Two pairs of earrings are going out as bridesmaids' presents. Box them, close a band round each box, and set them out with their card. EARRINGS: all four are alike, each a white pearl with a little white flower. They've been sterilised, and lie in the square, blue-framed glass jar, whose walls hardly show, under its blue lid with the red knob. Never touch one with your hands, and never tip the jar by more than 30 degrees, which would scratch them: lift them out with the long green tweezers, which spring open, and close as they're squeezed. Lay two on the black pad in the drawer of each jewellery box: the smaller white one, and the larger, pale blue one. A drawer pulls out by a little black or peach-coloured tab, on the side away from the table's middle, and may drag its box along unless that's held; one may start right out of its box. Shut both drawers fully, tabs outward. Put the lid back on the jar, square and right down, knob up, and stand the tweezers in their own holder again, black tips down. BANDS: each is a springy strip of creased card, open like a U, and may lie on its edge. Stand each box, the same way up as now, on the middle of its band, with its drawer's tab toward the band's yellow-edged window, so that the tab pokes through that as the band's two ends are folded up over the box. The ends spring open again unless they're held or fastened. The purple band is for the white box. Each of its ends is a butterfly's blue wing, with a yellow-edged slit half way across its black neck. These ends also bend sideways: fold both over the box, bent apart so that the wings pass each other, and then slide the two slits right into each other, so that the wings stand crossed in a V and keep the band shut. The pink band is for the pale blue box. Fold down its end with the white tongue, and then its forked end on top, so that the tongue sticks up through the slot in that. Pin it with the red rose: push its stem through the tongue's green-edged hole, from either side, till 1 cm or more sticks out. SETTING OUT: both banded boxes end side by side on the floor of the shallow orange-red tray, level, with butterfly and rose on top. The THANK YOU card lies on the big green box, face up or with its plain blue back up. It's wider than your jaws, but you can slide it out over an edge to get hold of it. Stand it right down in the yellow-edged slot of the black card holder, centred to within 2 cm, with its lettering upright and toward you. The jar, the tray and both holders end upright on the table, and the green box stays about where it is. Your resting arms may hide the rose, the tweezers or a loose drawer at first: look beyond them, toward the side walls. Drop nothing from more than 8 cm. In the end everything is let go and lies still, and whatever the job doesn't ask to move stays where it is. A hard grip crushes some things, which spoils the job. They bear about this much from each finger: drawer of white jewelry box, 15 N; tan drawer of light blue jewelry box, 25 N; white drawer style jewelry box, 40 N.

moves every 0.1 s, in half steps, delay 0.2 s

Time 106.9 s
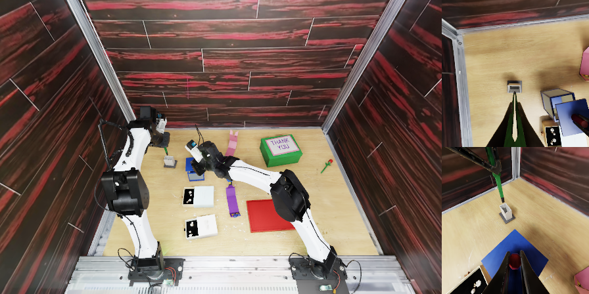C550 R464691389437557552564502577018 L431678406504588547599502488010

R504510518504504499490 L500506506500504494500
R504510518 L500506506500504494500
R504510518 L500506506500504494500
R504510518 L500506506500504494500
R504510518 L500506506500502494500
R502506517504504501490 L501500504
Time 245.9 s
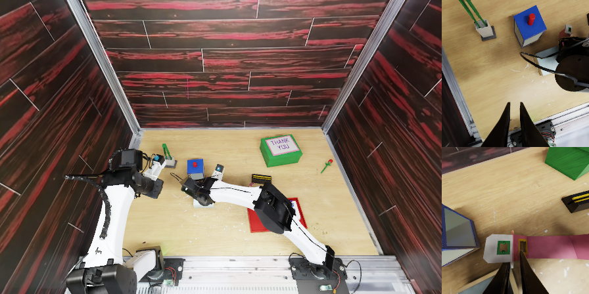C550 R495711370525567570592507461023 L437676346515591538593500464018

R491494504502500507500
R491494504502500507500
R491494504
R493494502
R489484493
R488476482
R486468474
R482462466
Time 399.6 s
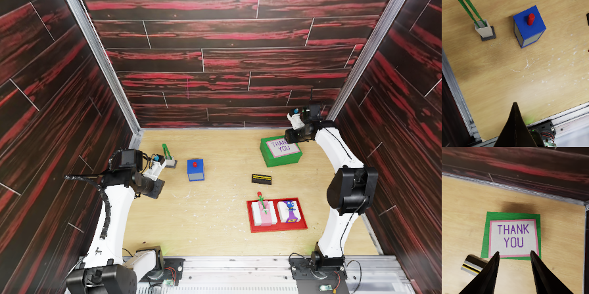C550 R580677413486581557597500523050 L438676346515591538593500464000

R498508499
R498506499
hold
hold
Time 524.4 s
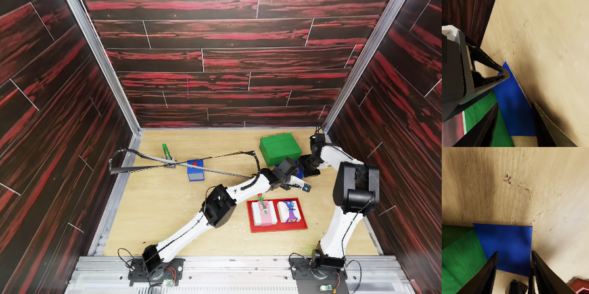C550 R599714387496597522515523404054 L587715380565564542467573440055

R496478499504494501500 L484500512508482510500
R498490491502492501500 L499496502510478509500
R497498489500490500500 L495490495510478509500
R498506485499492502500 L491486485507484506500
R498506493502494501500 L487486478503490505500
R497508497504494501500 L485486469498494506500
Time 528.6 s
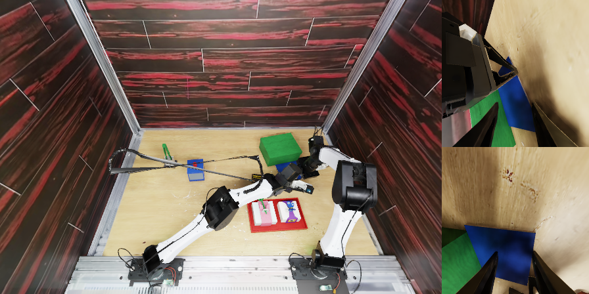C550 R599719388496598521520521404054 L587714380558559555474578443055

R490504522 L498508468492504508500
R490504522 L498510468490504508500
R491504520 L498508468490504508500
R490504522505500503500 L498510468490504508500
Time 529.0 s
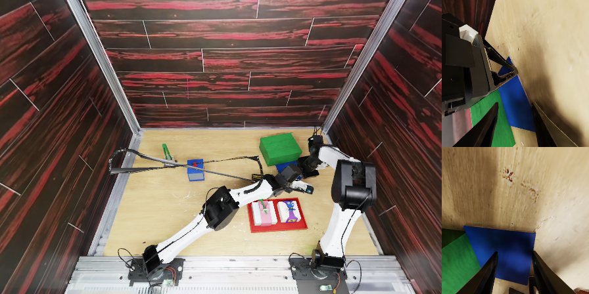C550 R599719388496598520520520404054 L587714380558559556475578443055

R491504520505500503500 L498508468492504508500
R491504520506500502500 L498508468492504508500
R492504521 L498508468492506508500
R492504521 L498508468490506508500
R491504520505500503500 L498508468490506508500
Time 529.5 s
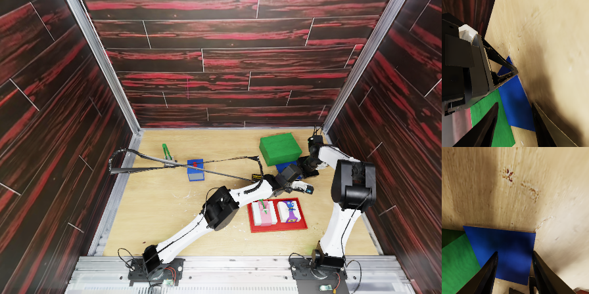C550 R599719388496598520520520404054 L587714380558559556475578443055

R490504522505500503500 L498508468490506508500
R490504522506500502500 L498508468490506508500
R492504521 L498508468490506508500
R491504520 L498508468492506508500
R491504520505500503500 L499510473492506506500
R491504520505500503500 L499508473492504506500
R490504522506500502500 L500508475493504504500
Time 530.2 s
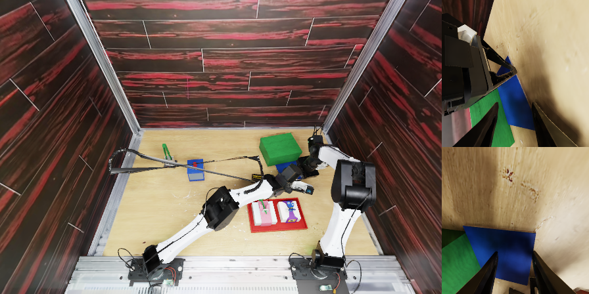C550 R599719388496598520520520404054 L587715380557560556474578443055

R492504521 L500508475493504504500
R492504521 L500508475493506504500
R491504520505500503500 L500508475493506504500
R490504522505500503500 L500508475492504506500
R491504520505500503500 L500508475493504504500
R491504520 L500508475493504504500
R492504521 L500508477495506505500
R492504521 L500508477495506505500
R492504521 L500508477495506505500
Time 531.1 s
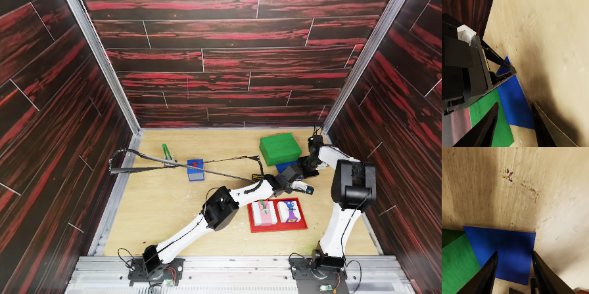C550 R599719388496598520520520404054 L586715379557561555474577442055

R492504521 L502508478495504505500
R492504521 L502508478495506505500
R492504521 L502508478495504505500
R492504521 L502508478495504505500
R492504521 L502508478495506505500
R492504521 L502508478495504505500
R492504521 L502508478495504505500
R493500525512500501500 L502508478495506505500
R494494530520498503500 L502508478495506505500
R494494530520498503500 L502508478495504505500
R494494530518498503500 L502508478495504505500
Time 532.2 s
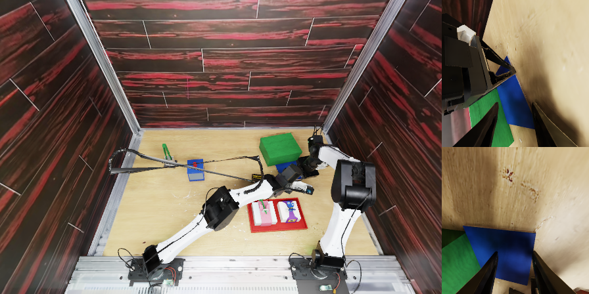C550 R599719388496598521520521404054 L586715379557561555474577442055

R494492530514498504500 L502508478495504505500
R494490530514498504500 L502508478495504505500
R494486530514498504500 L502508478495506505500
R494482530514498504500 L501508480495504505500
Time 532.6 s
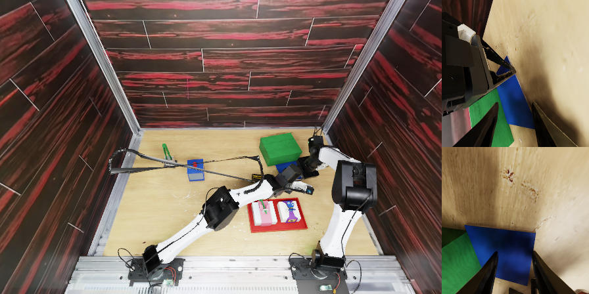C550 R599718388496598522520522405054 L586715379557561555474577442055

R492478529514498504500 L501508480495504505500
R492474529514498504500 L501508480495504505500
R492470529514498504500 L501508480495504505500
R492466529514498504500 L501508480495504505500
R492462529514498504500 L501508480495504503500
R492458529514498504500 L501508480495504503500
R492454529514498504500 L501508480495504503500
R492450529514498504500 L503508482495504503500
R492448529514498504500 L503508482495504503500
R492446531514498504500 L503508482495504503500
R492446531514498504500 L503508482495504503500
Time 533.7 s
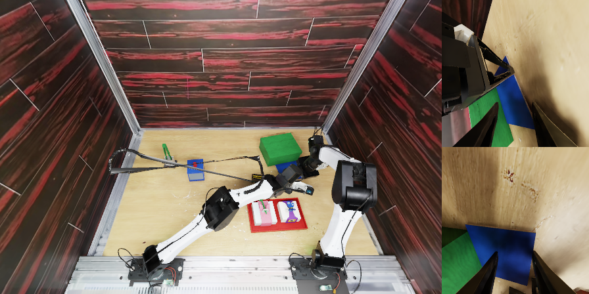C550 R599718388496598521520522404054 L586715379557561555473577442055

R492446531514498504500 L503508482495504503500
R492446531514498502500 L503508482495504503500
R491446533514500502500 L503508482495504503500
R491448533516500502500 L503508482495504503500
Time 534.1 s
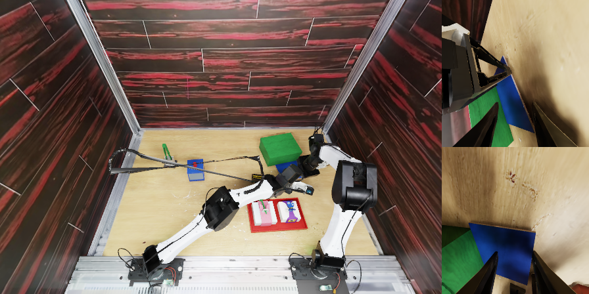C550 R599716388496598520520521404054 L586715379557561555473577442055

R491448533516498502500 L503508482495504503500
R491448533516498502500 L503508482495504503500
R491444533516500502500 L503508482495504503500
R491444535516500502500 L503508482495504503500
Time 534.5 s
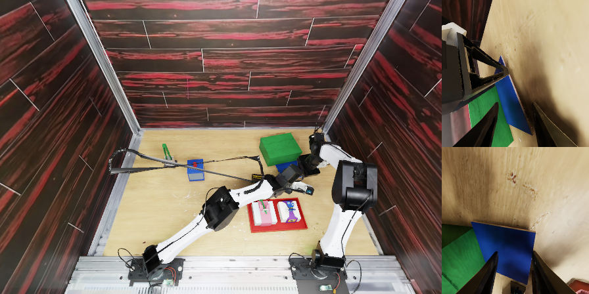C550 R599715388496598520520520404054 L586715379557561555473577442055

R491444535516500502500 L503508482495504503500
R491444535516500502500 L503508482495504503500
R491446535514498502500 L503508482495504503500
R491448535514500502500 L503508482495504503500
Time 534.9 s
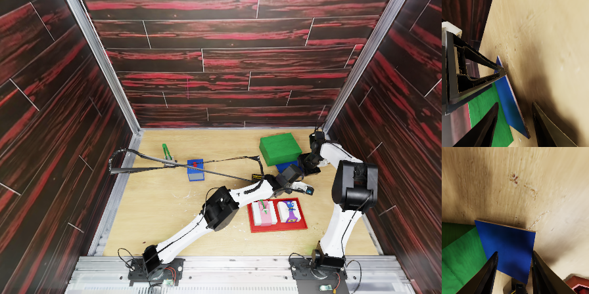C550 R599713388496598519520520404054 L586715379557561555473577442055

R491450535516500502500 L503508482495504503500
R492462531516500502500 L503508482495504503500
R492470529516500502500 L503508482495504503500
R493474527516500502500 L503508482495504503500
